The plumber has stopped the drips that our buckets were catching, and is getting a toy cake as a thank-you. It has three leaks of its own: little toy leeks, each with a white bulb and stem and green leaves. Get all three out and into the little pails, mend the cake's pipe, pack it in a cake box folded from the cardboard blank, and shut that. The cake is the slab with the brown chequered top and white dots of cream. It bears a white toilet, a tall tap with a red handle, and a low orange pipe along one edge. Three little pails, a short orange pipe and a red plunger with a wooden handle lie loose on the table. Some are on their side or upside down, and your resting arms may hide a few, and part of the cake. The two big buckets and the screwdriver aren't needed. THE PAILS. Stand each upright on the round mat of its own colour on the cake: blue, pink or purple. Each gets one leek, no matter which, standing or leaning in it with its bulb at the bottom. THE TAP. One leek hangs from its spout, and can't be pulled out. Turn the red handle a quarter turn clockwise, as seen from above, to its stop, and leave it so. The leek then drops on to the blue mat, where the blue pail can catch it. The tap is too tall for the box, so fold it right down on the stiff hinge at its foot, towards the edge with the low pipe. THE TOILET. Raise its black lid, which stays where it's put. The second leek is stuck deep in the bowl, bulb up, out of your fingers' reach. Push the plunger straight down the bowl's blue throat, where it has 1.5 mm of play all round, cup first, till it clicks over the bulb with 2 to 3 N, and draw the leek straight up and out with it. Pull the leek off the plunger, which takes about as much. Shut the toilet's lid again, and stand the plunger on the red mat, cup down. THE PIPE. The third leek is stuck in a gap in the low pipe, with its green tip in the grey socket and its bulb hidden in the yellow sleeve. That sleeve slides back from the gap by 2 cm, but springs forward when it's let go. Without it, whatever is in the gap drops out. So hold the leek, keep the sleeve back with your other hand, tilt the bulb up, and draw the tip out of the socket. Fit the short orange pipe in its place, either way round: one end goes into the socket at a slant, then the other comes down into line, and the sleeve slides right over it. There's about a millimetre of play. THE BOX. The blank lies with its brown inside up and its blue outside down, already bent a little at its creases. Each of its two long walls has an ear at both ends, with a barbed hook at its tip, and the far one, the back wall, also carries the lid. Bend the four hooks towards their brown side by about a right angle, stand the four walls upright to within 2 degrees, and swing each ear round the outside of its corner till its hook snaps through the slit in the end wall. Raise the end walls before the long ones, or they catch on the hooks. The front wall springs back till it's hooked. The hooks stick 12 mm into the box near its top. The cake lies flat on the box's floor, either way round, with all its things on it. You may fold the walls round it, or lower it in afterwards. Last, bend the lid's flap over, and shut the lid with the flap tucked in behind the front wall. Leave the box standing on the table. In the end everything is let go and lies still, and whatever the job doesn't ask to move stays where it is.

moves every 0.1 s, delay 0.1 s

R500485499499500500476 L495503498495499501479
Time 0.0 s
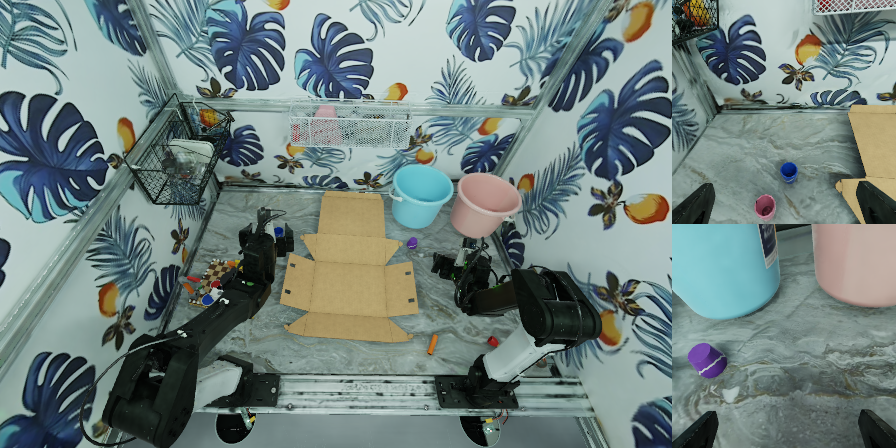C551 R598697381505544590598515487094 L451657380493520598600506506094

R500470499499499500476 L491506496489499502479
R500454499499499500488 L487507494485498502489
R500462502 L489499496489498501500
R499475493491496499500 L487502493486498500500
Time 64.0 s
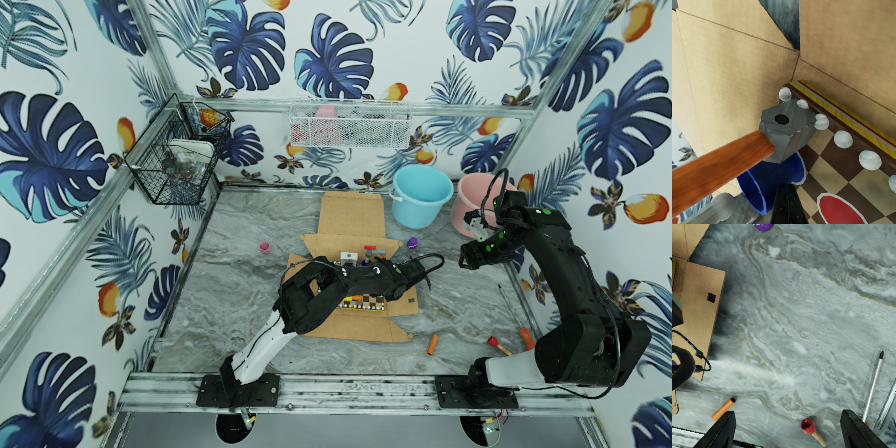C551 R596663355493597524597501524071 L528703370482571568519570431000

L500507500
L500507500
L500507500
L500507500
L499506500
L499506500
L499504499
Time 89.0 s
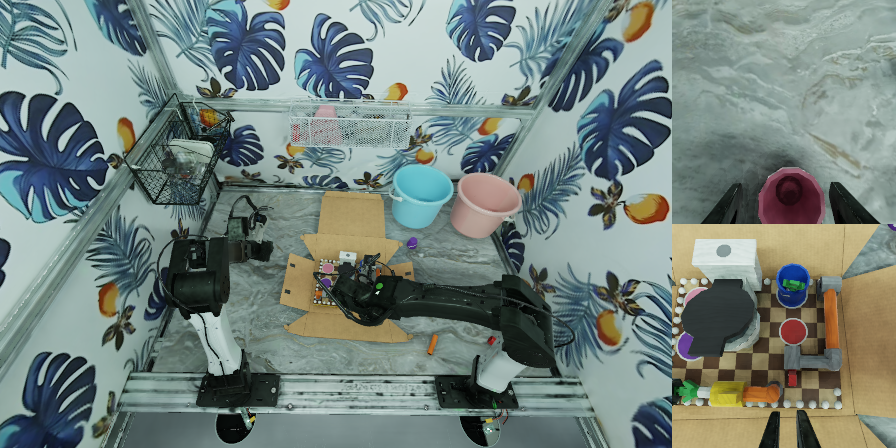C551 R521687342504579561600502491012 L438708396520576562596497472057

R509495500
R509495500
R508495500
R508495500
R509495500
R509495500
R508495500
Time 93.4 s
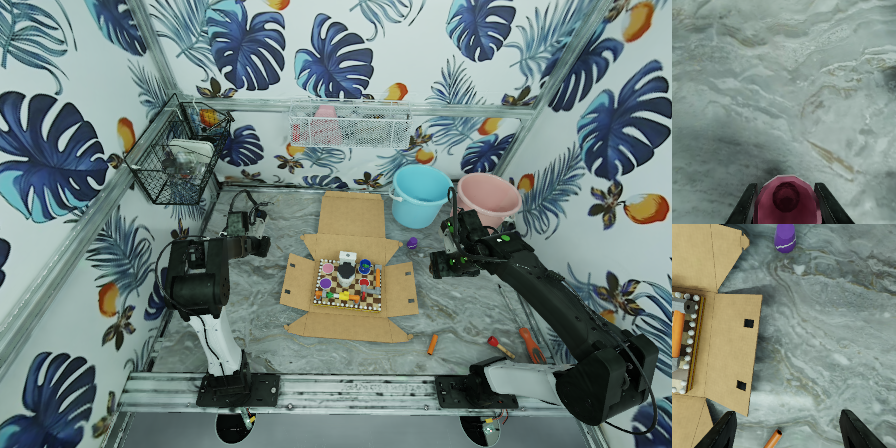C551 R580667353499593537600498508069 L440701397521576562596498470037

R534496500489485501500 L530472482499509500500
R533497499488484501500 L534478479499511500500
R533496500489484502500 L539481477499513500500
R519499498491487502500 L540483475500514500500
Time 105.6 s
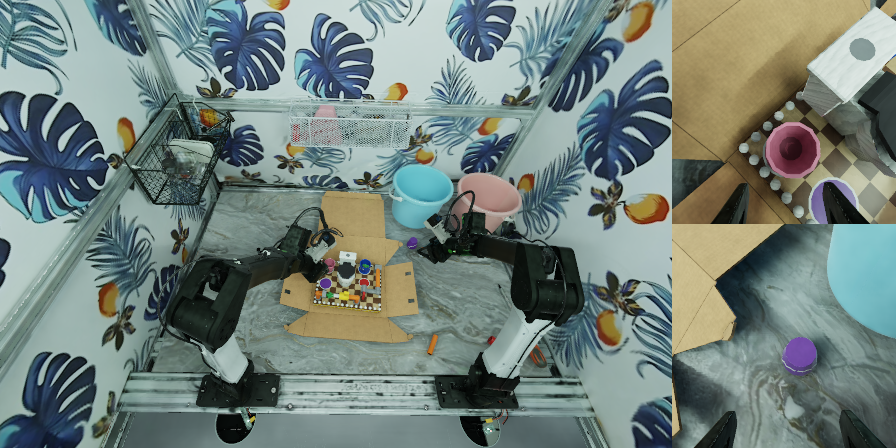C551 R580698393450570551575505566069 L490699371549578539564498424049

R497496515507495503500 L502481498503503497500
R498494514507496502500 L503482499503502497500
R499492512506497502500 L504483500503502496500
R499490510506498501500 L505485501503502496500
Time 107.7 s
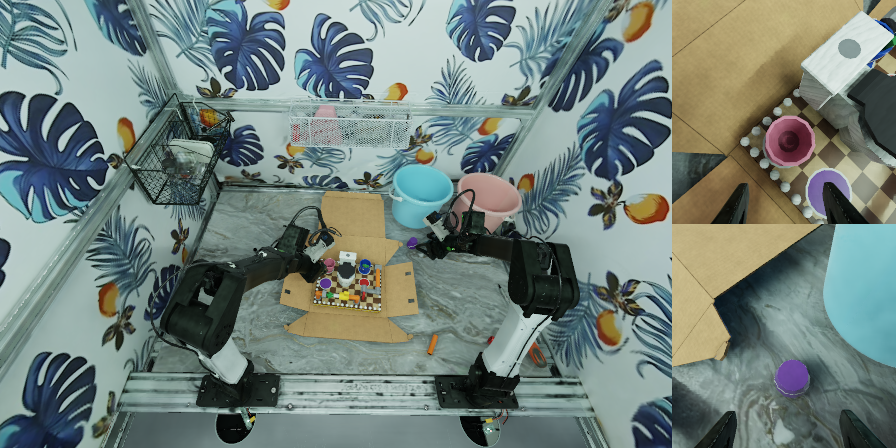C551 R579697397446565554572502570069 L489697370550577539564498423049

L505489501502501497500
L505489501502501497500
L505489501502501497500
L505490501502501497500
L504493501
L503496501
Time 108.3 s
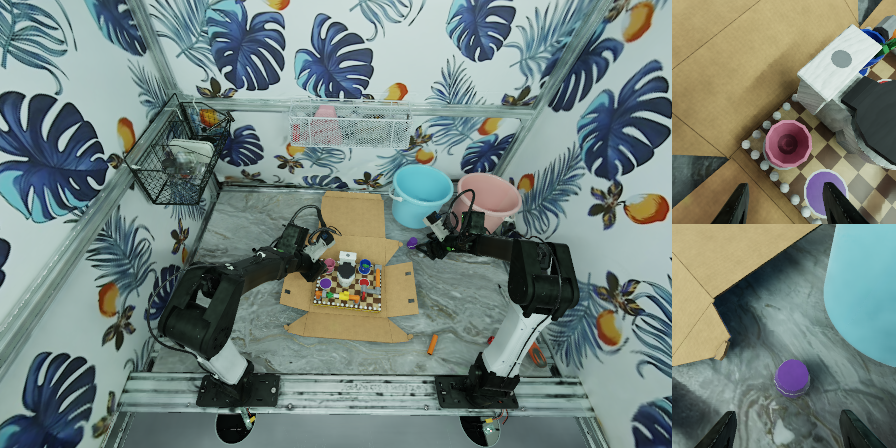C551 R579697397446565554572502570069 L490695370551576540563498422049

L503498501
L502498502
R496509507502500503495 L502498502
R492515513504500504495 L502498502
R490519516506500506490 L502498502
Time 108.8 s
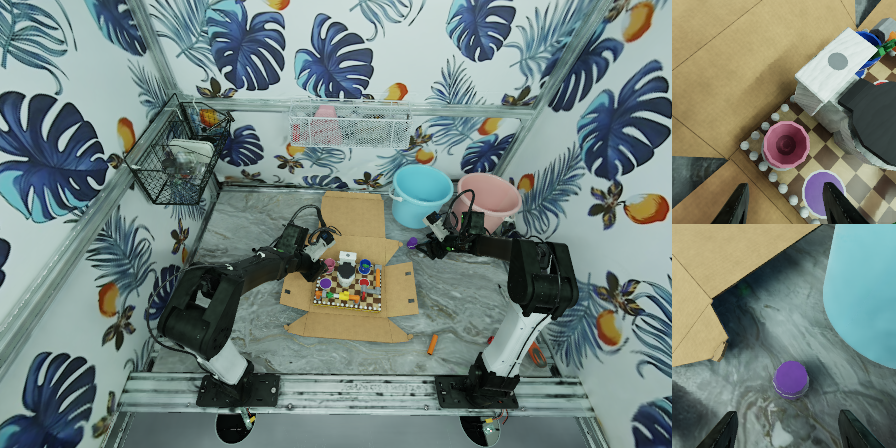C551 R579700399445564554572502570065 L490695370552576539563498422049

R488515514506500506492 L502498502
R489507511506500505495 L502498502
R487505507504500504500 L502498502
R486505504502499503500 L501498502
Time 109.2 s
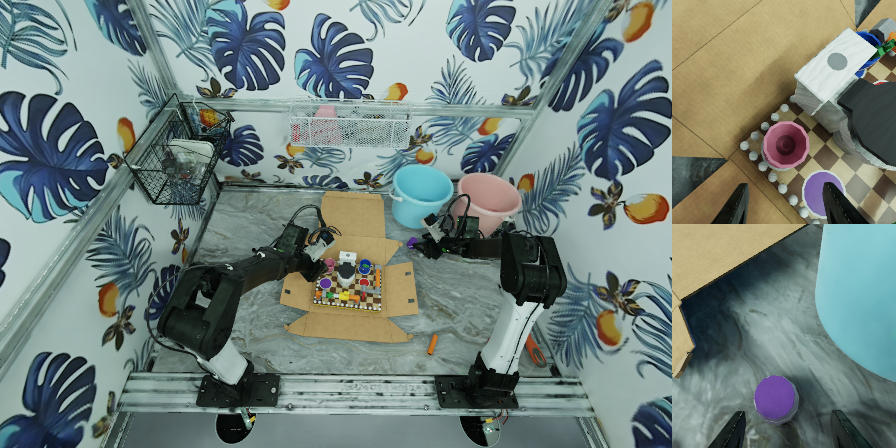C551 R578704403444559558572500569057 L490695370552576539563497422049

R486508503500499503500 L501498502
R487509502499500503500 L501498502
R488507503 L501498502
R489504504 L501498502
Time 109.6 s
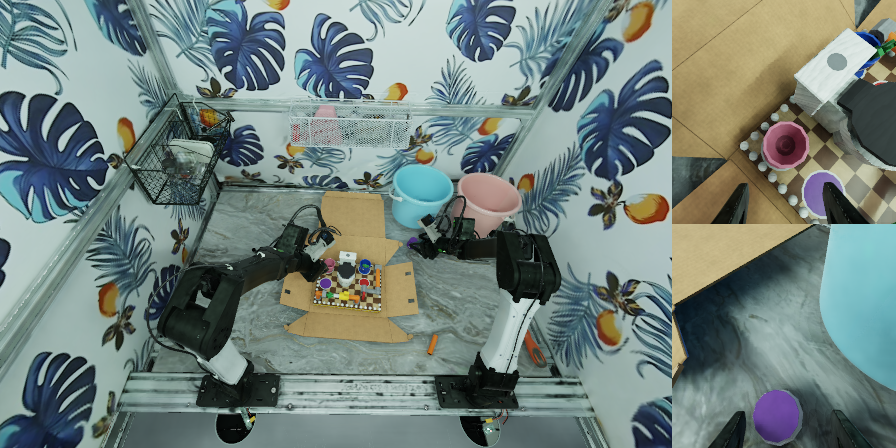C551 R575706405443557558572501570057 L490695370552576539563497422049

R490503505 L501498502
R492502504 L501498502
R494501503 L501499501
R495500501 L501498501
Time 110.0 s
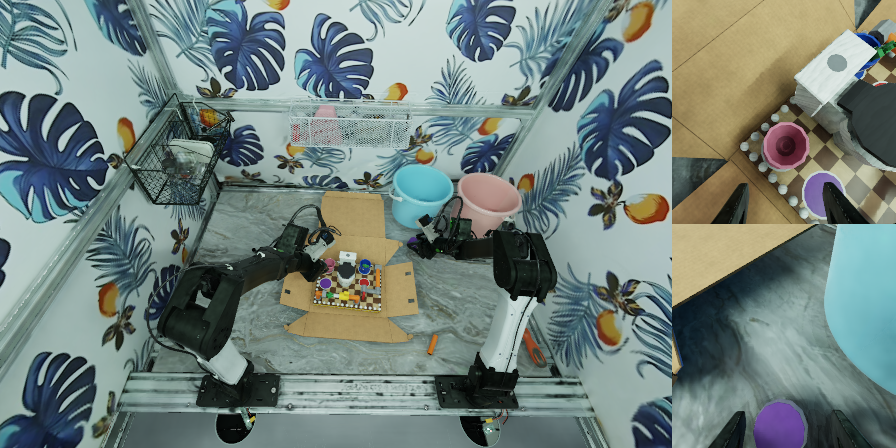C551 R574707406442557558572502570057 L490695370552576540563497422049

R495500501 L501499501
R495500501 L501499502
R495500501 L500499501
R495500500
R495501500
R495501500
R495501500
R495501500
R495501500
R495501500
R496501500
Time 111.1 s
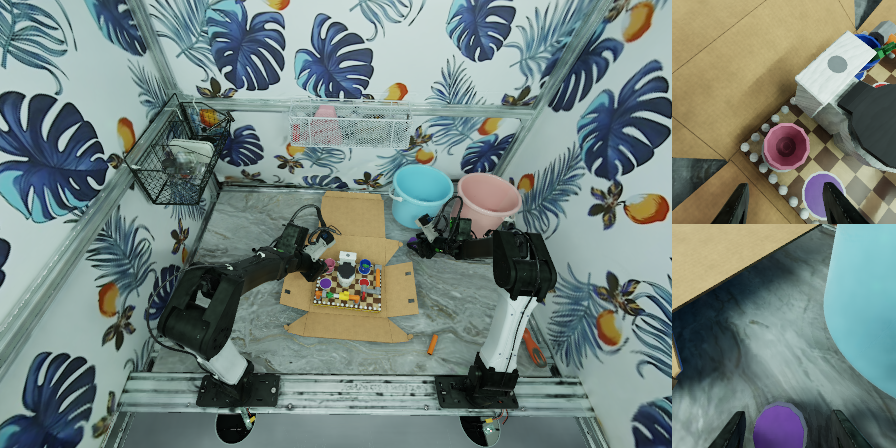C551 R573707406442556558572502570057 L490694370552575540563497422049

R498501500
hold
hold
hold
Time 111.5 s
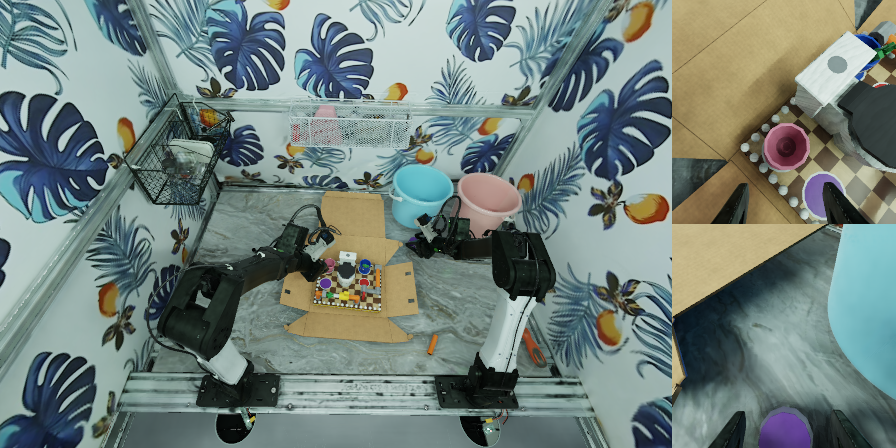C551 R573707406442556559572502569057 L490694370552575540563498422049

hold
hold
R500501499500499500495 L503484499499499494500
R499501499500499500495 L506469497497497487500
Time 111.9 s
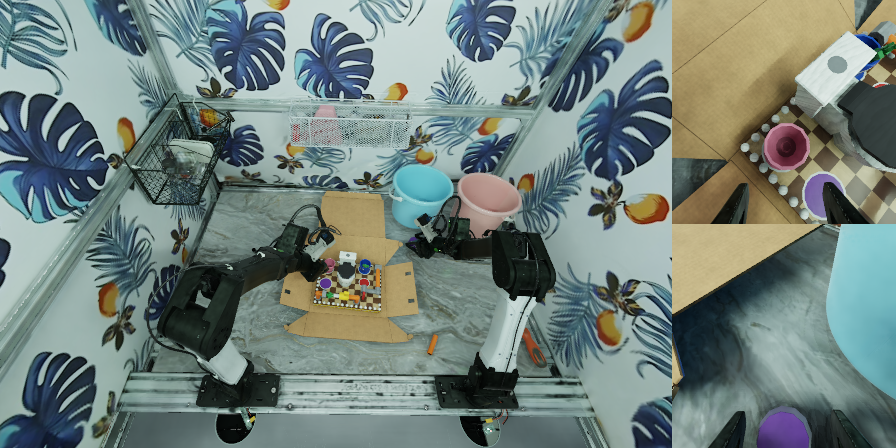C551 R573707406442557559572502569056 L490694370552575540563497422049

R499501499500499500490 L506468497497497486500
R499500499500499500490 L505464495495495483500
R499500499500499500490 L504466492492495482500
R500500499500499500490 L503474492491495485500
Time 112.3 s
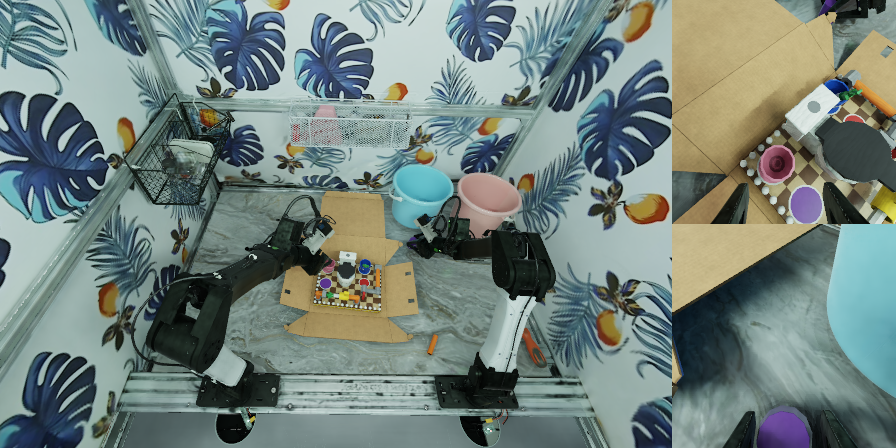C551 R573707406442557559572502569041 L493681370563565543564487425049

R499500499500499500490 L504470492491495483517
R499500499500499500490 L505466492491495482517
R499500499500499500490 L504473492492496484510
R500500499500499500495 L505467493492495482500
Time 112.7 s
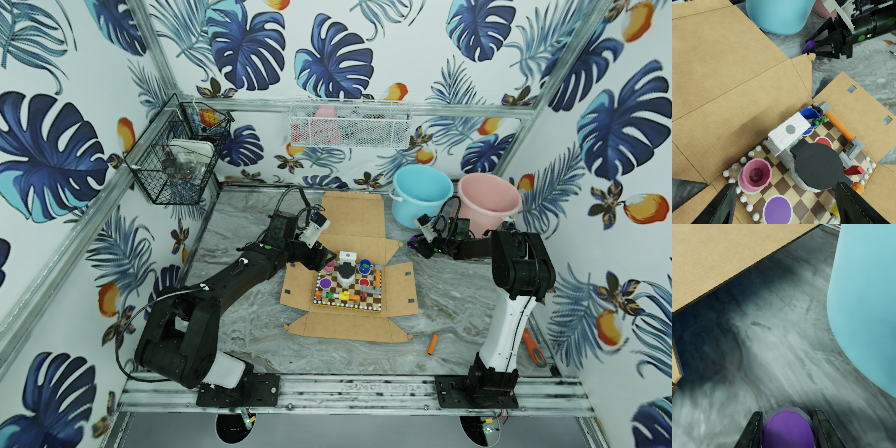C551 R573707406442557559572502569034 L495671369572555543564472428065

R499500499500499500495 L506463494492495480500
R500500499500500500495 L504470497494495484500
R499484499500500500505 L505469497494495482500
R499468499 L506469497493494479500
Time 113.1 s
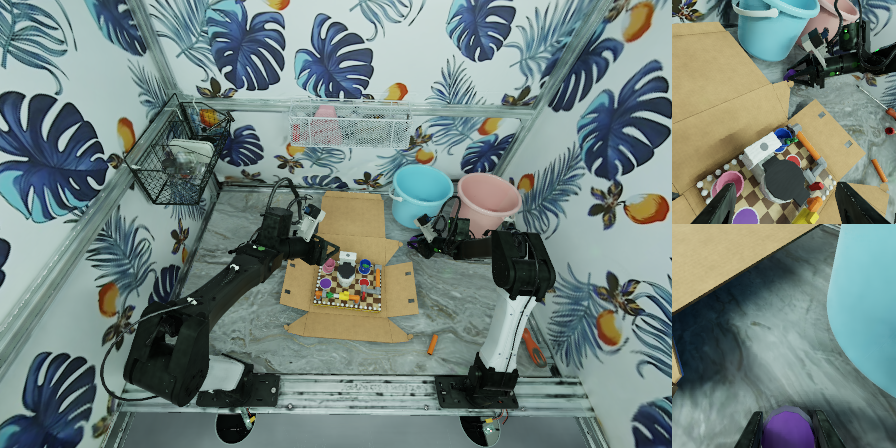C551 R573707406442557559572502569034 L497660367578544544561458433066

R493456495495503502500 L507473496493493476500
R487444493492507505500 L507478495493493475500
R488452495494506505500 L505490496493495482500
R485461491489509507500 L506493498494495481500
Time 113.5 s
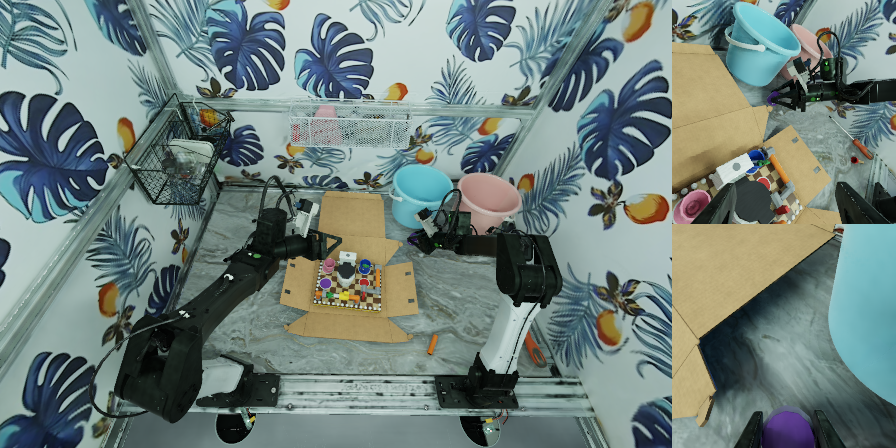C551 R569696405442558557574507567034 L499653366583528548554442440066

R485471486483512508500 L507494497494495479500
R480471482479515510500 L508497494494494475500
R477463483480517511500 L508494495494493473500
R478459484480518511500 L507490497496491472500
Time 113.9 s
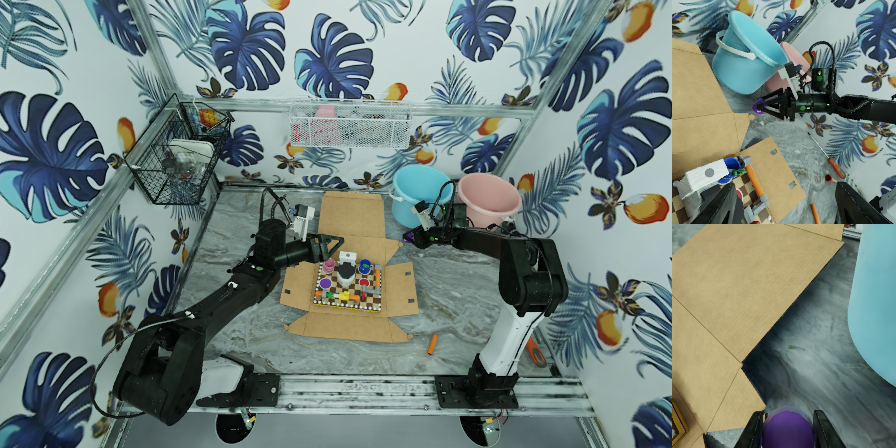C551 R564691401444563553579522558034 L501653364586516549545429445066

R480460484479519511500 L506488501496490472500
R481462483478519511500 L505490502495489472500
R481464480478519511500 L503491503495488472500
R481465479478519511500 L499492504497490479500
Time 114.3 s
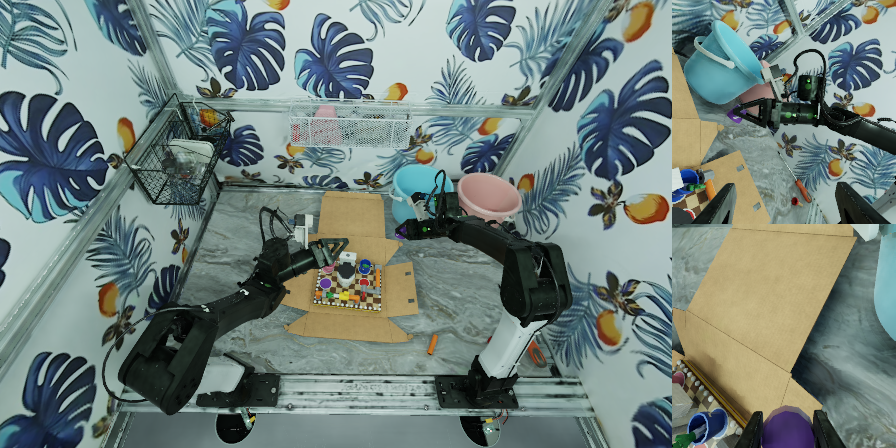C551 R554681397445569547584542536034 L506651361584495554526416452066

R480464478478519511500 L495492506499492486500
R480463479478519512500 L492493506500493492500
R481463479478519512500 L493500505500494496500
R481466478478519511500 L495506505499495499500
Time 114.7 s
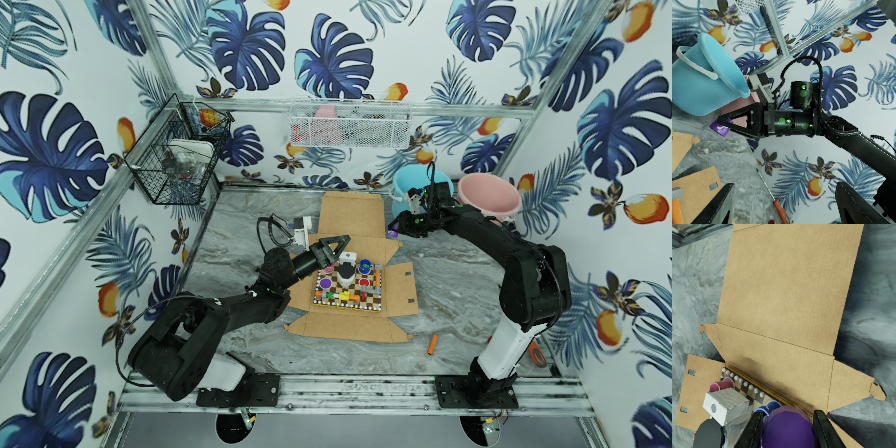C551 R546673393445573540582556511034 L506647361581485556517414452066

R481467477478519511500 L495509504498496500500
R480470477478519511500 L496511504498496500500
R480472477478519511500 L496511504497496501500
R480474478478519511500 L496512503497497501500
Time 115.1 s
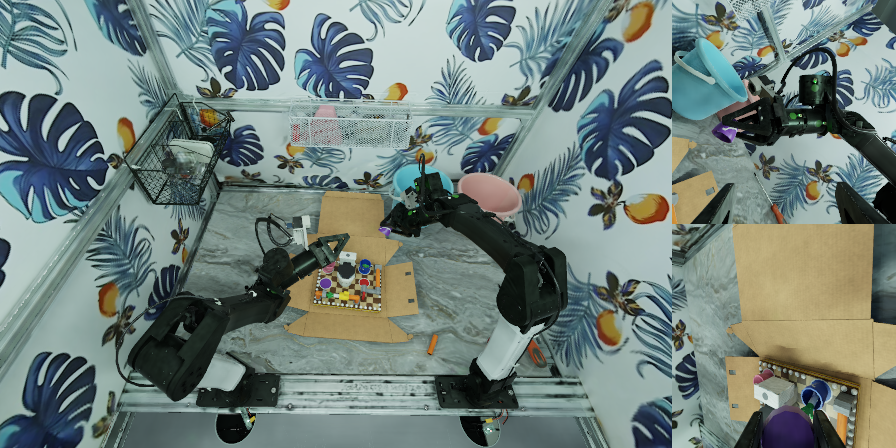C551 R538666388444576533576563485034 L506646361581483557516414451066

R480476478478519511500 L496513504497497501500
R480478479477518511500 L496513504497497501500
R479480479477518511500 L497513503497497501500
R478481480476518511500 L497513503497497502500
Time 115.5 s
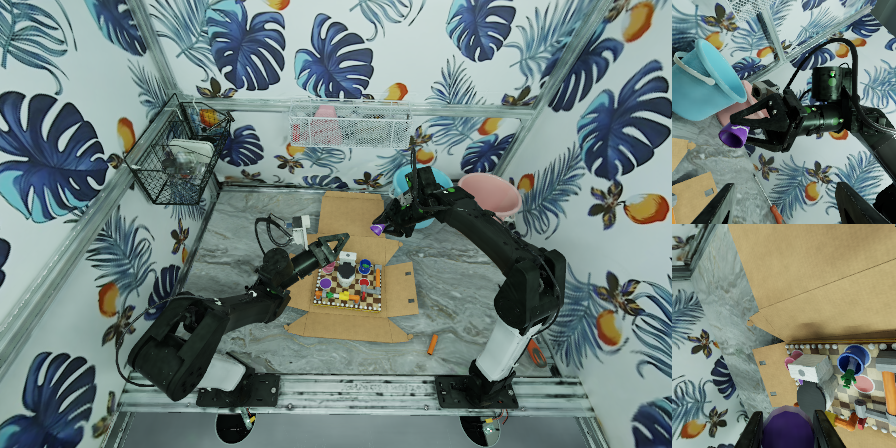C551 R531659383441576528565565461034 L506646361581483557516414452066

R477484479475518511500 L497513503497497502500
R479486480476516511500 L496513503497497502500
R482488482479515510500 L497513503498497502500
R486488485482513508500 L497513503498497502500
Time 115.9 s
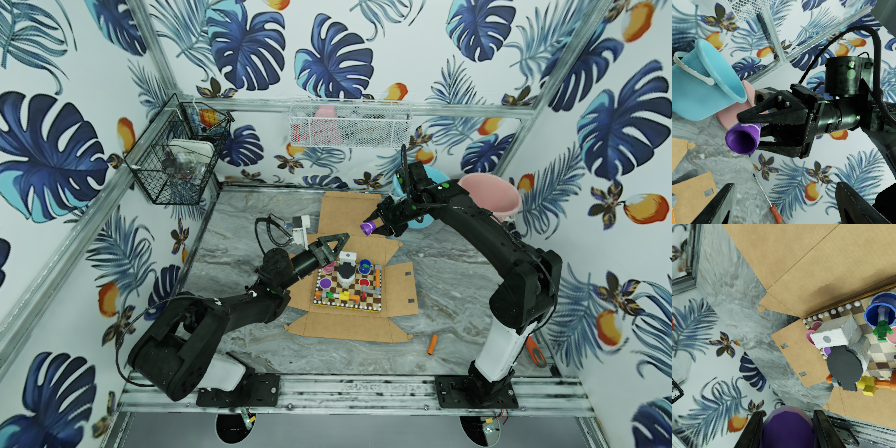C551 R524655378439576523553561441034 L506646361581483557516414452066

R491491489487509506500 L497513503497497502500
R492491491489507505500 L497513503497497502500
R494493491490506504500 L497513503498497502500
R493492491491505504500 L497513503498497502500
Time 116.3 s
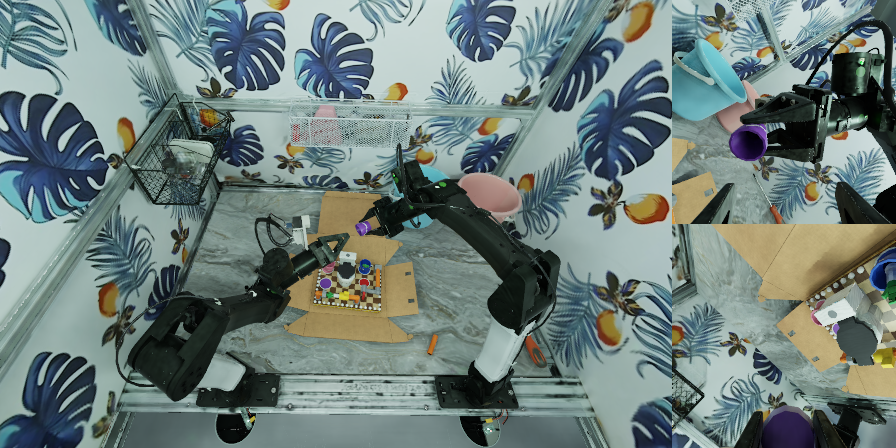C551 R520653376436575519542554428034 L506646361581483557516414452066

R493492491492505504500 L496513503497497502500
R493492491493505504500 L497513503497497502500
R493491492493504504500 L497514503497497502500
R494491493494504503500 L497513503498497502500
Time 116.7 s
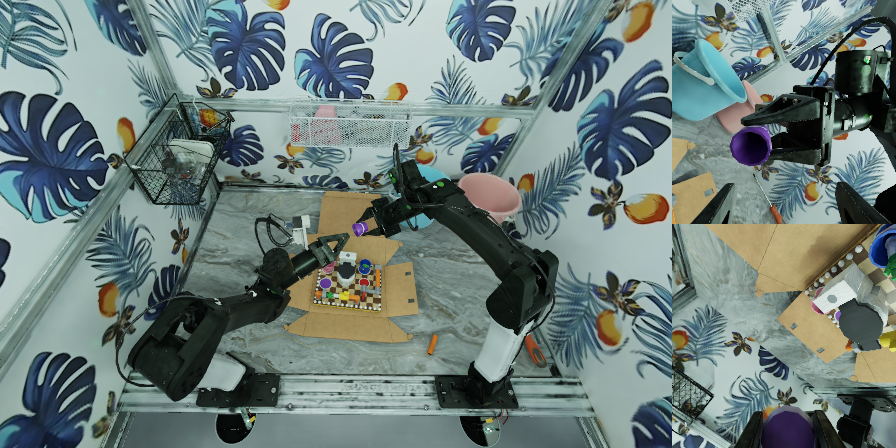C551 R518652374435574517537550422034 L506646361581483557516414452066

R496491495496502503500 L496513503497497502500
R499494495497501502500 L497513503497497502500
R500496496 L497513503497497502500
R501497496 L497513503497497502500
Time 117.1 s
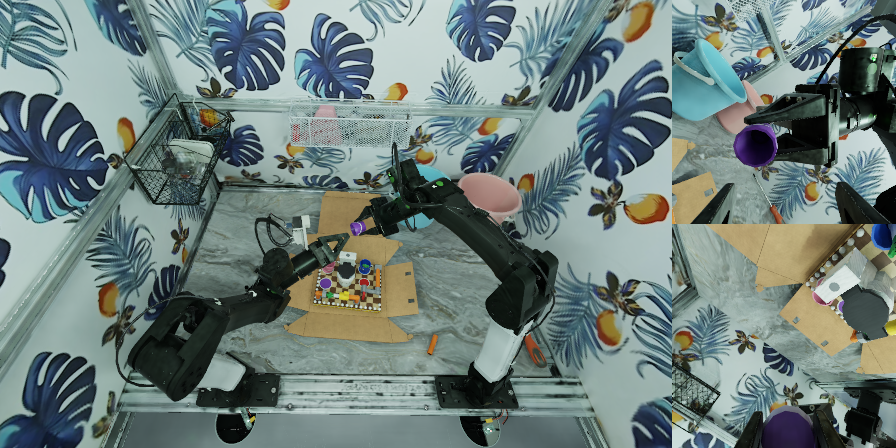C551 R517650373434573517534549420034 L506646361581483557516414452066

R501497496 L496513503498497502500
R501497496 L497514503498497502500
R501497496 L497513503498497502500
R501497496 L497511503498497501500
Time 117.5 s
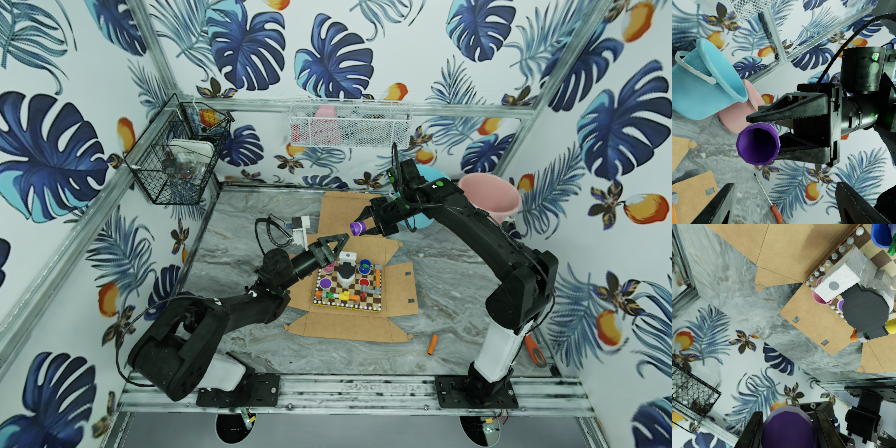C551 R516650373434573516534549419034 L506647361580484557516414452066

R501497497 L497511503498497501500
R501497498 L497511503498497501500
R501496499 L497510503498497501500
R501497499 L498510503498498501500
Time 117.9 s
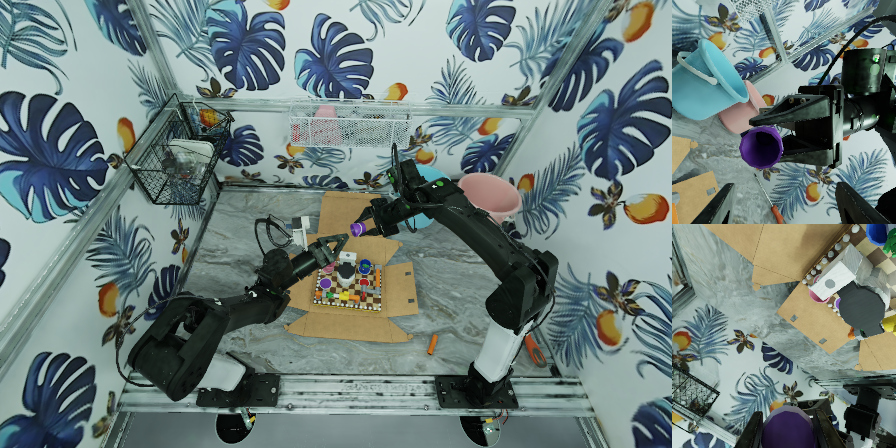C551 R517650372434574515534547419034 L506647361580484558517414453066

R501496500 L498510503498498501500
R501496500 L498510503498498501500
R501497500 L498510502
R501497500 L498510502
R501497500 L498510502
R501497500 L498510502
R501497500 L498510502
R501497500 L498509503
R501497500 L499505502
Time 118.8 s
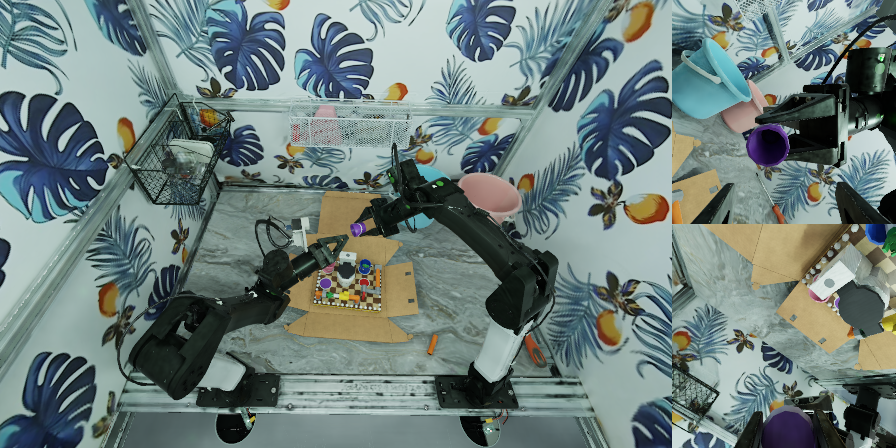C551 R517650372434574515534547419034 L505649362580485558518413454066

R501497500 L499501501
R501497500
R501497500
R501497500
R501497500 L506499509500501503495
R500497500 L511499516499503504495
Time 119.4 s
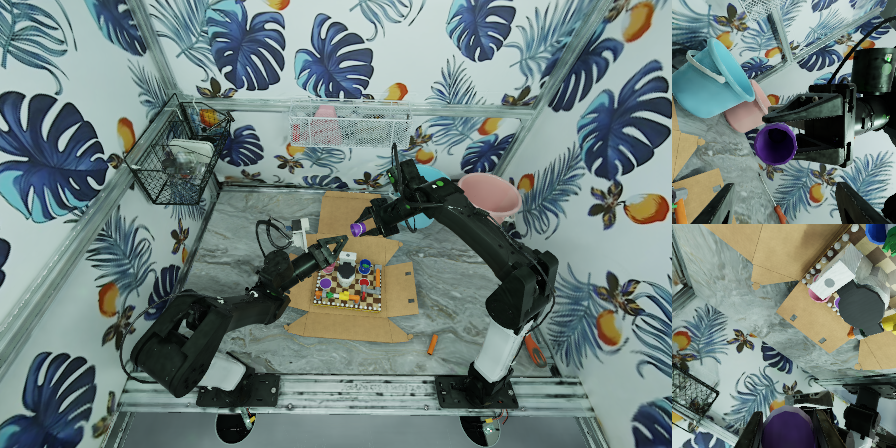C551 R517650372434574515534547419034 L505649362579486559518413455065

R500498500 L514498520499504505490
L515499518499504505491
L514501513499503505494
L513502510499503505500
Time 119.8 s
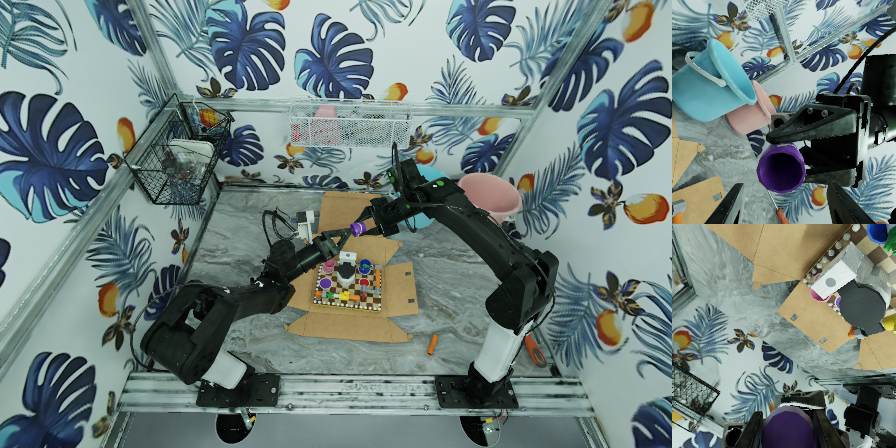C551 R517650372434573515534548419034 L508649368580488558519413455054

L511502507500503504500
L511501506500503503500
L511500505501503502500
L512498505501502502500
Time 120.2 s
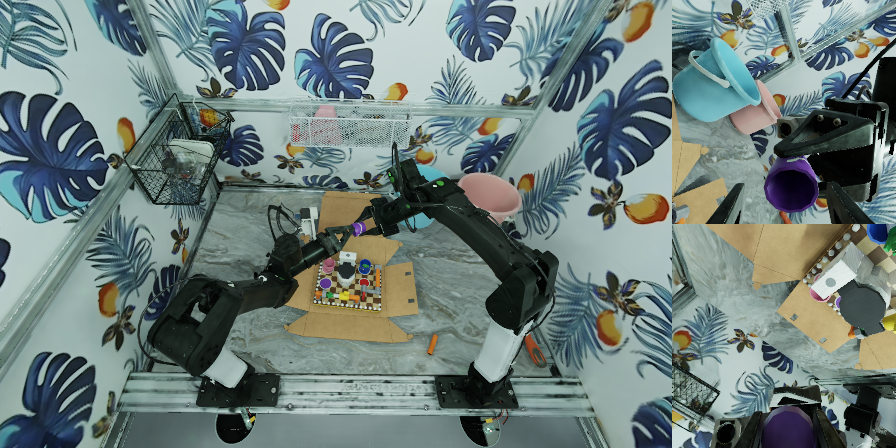C551 R517650372434573515534548419034 L510650371581491558521412457053

L513497504501502502500
L512496504501502502500
L509498504
L505499503
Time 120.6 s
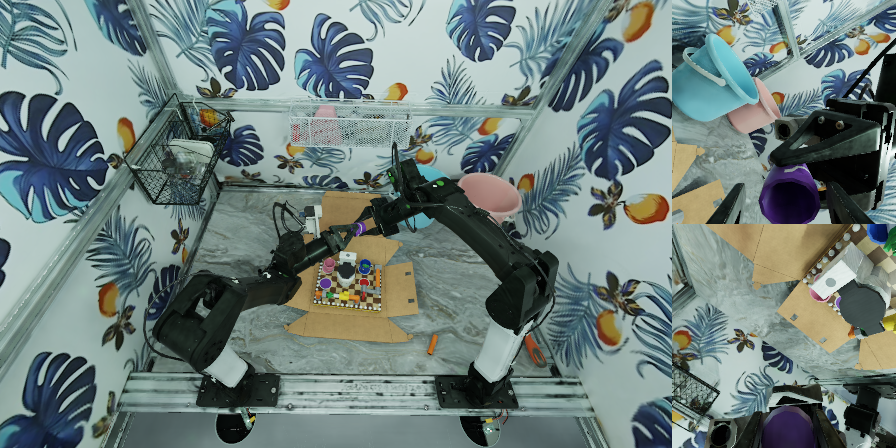C551 R517650372434573515534548419034 L513649372582491557521413456053

L504500502
L504499502
L504499502
L504499502
L504498502
L504499502
L504498502
L504498502
L504499502
L504498502
L504498502
L504498502
L504498502
L504498502
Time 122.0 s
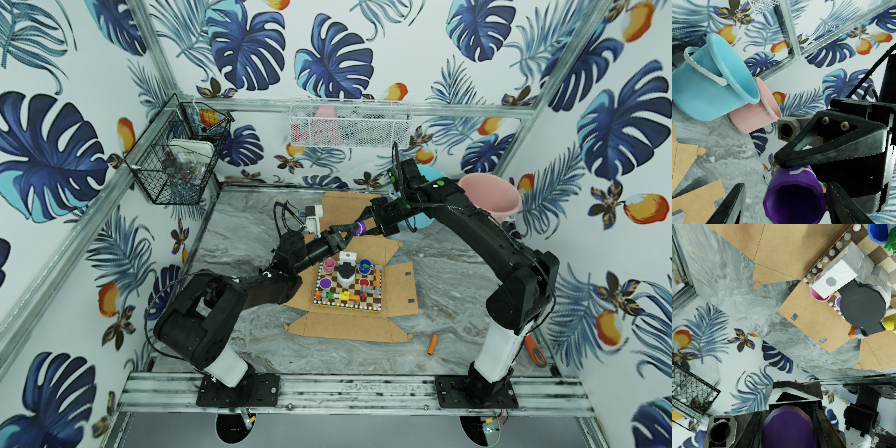C551 R517650372434573515534548419034 L513649372582491557521413456053

L504499501
L503501500
L502502500
L501501500
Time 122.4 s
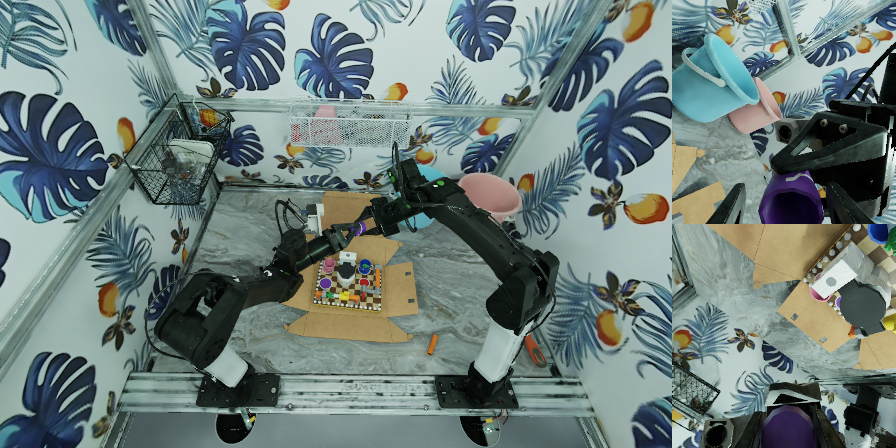C551 R517650372434573515534548419034 L514649372582492557522413456053

hold
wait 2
L500499500500501500495
L500499500500501500495
L500499500500500500490
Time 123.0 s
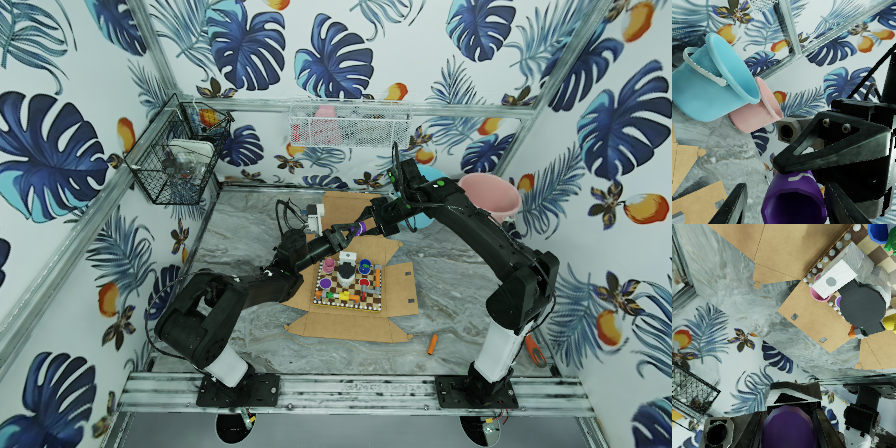C551 R517650372434573515534548419034 L514649372582492557522413456050

L500500500500500500490
L500500500500500500490
L499501500500500500490
L499502500500500500490
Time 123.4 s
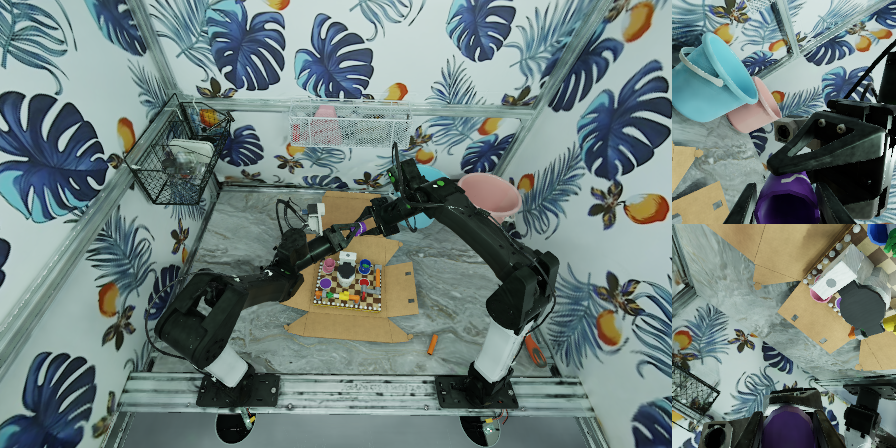C551 R517650372434573516534548419034 L514648372582491556521413455038

L499502500500500500495
L499502500500500500495
L499502500500500500495
L499502500500500500505
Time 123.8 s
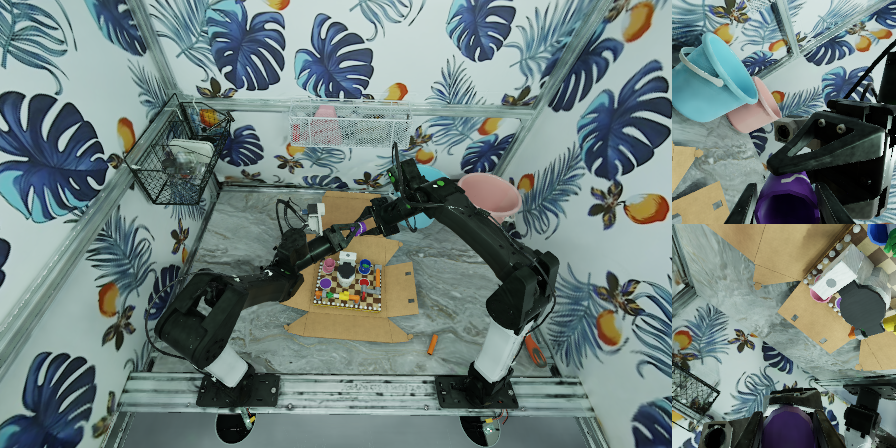C551 R517650372434573516534548419034 L514648372582491556521413455038

L499502500
L499502500
L499502500
L499502500
L500502499
L500502499
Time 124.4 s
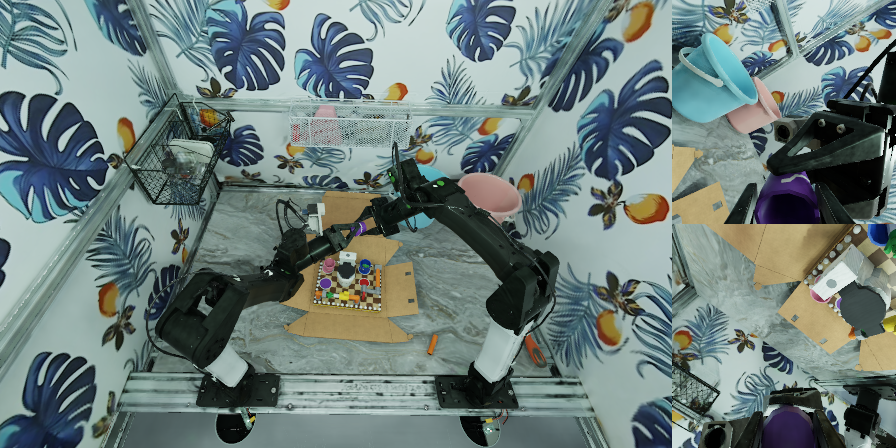C551 R517650372434573516534548419034 L514648372582491556521413455038

L500502499
L500502499
L500502499
L500502499
L500502499
L500502499
L500502499
L499502499
L499502499
L499502499
L500502499
L500502499
L500502499
L499502500
L499502500
L500502499
L500502499
R500500500500500500516 L500502499
R500500500500500500516
R501500501500501499510
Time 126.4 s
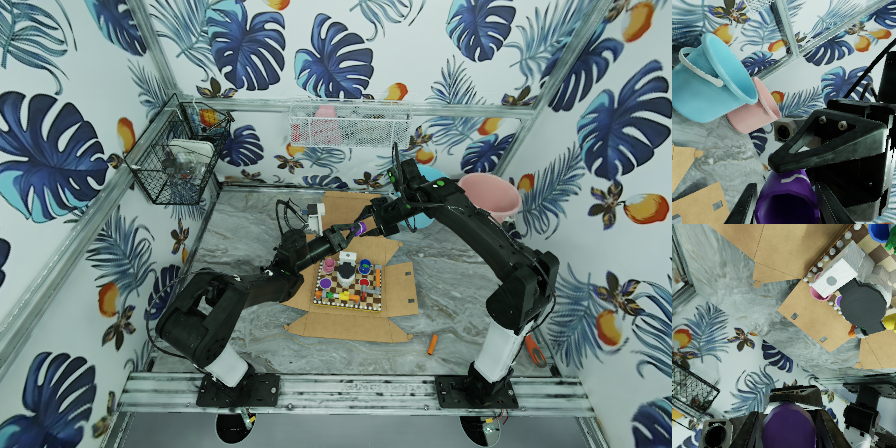C551 R516649372433573515534548419044 L514649372582491556521413455038

R503501502
R503502503501502497500
R504502503502502497500
R504502503502502497500
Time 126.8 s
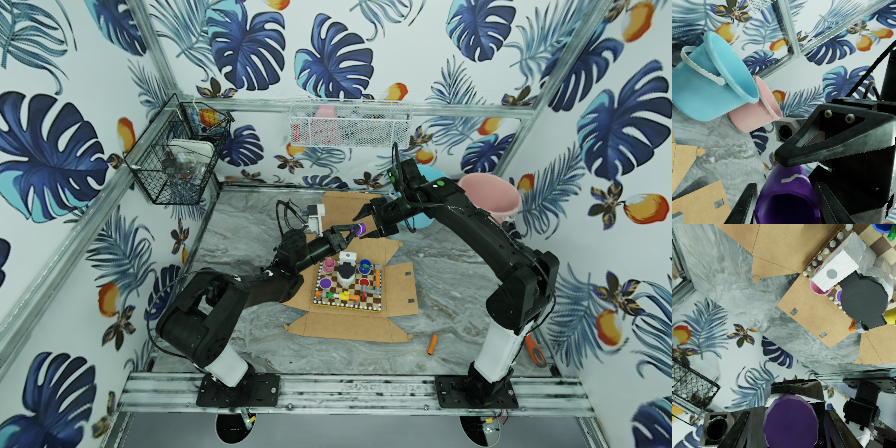C551 R516649371432572513534548419049 L514649372582491556522413455038

R504502503502502497500
R504502503502502497500
R504502504502502497500
R504502504502502497500
R503502503501502497500
R513492500501501497500 L500498500
R523481497501501497500 L500498500
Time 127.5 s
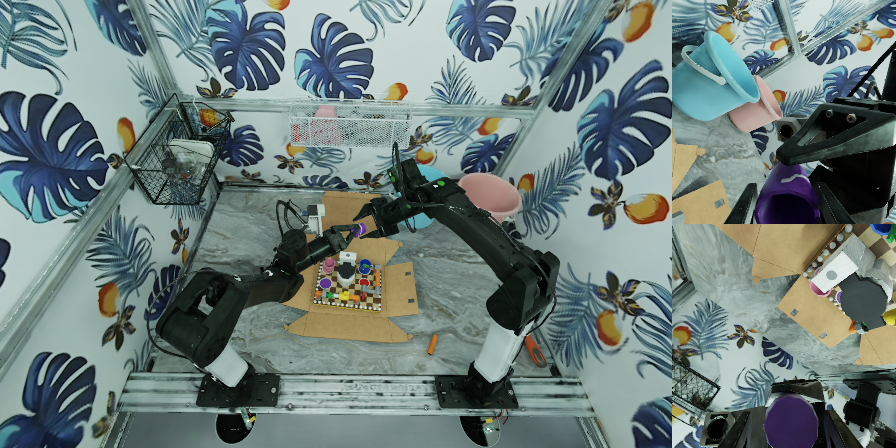C551 R516649371432572514534547419049 L514649372582492556522413455038

R527473496502501498500 L500498500
R529472492508495499495 L494502495499502508500
R527478486512489499495 L489506489497505516500
R518494483515483499490 L483507484497507522500
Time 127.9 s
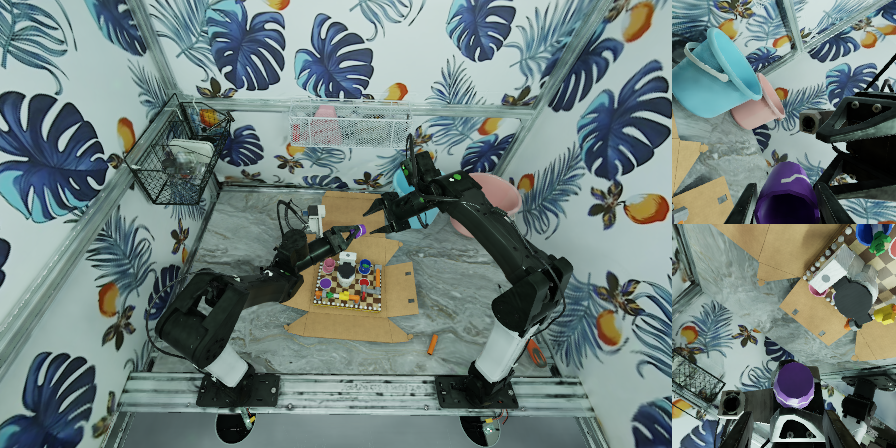C551 R524641370432571517535552422045 L513651371584498555526413457038

R511508484516480499490 L481508483497508524500
R505517487518478499490 L482514483495509526500
R502516492521478500490 L482522481493510529500
R501512494524478501490 L481526479492510530500
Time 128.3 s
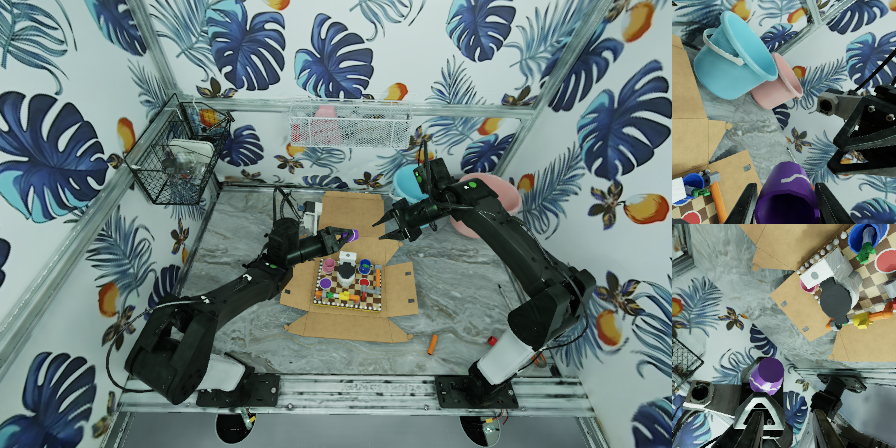C551 R528645363429570512548560436030 L508651367585518549542421456038

R501508495525477502493 L479525477492510530500
R501507496526477502500 L478524476492510529500
R501508496526477502500 L476523475492510529500
R501510494525477502500 L476522475492510529500
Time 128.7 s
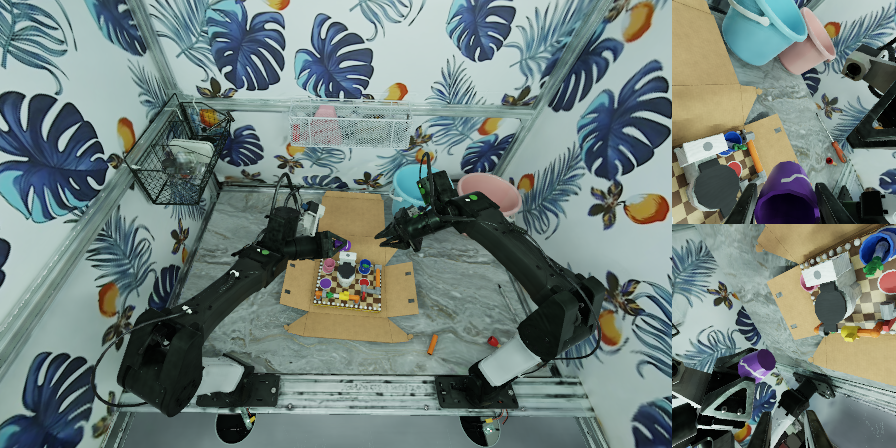C551 R529649360425565510557572460023 L503656361581544539558432457038

R501510494525477502500 L475522476493509529500
R501510494525477502500 L476527482494508530500
R502510493525477502500 L478535486495508531500
R502510492525477502500 L483543492496509532500
